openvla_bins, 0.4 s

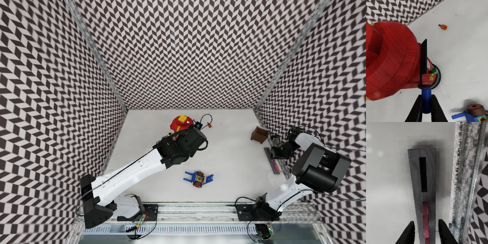R 574 223 783, 2 62 78, 100 0 -3, 32. L 28 90 623, 17 -11 98, 85 52 -9, 12. Camera 797, -1 -63 -78

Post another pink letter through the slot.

128 128 128 128 128 128 92 128 128 128 128 128 128 20
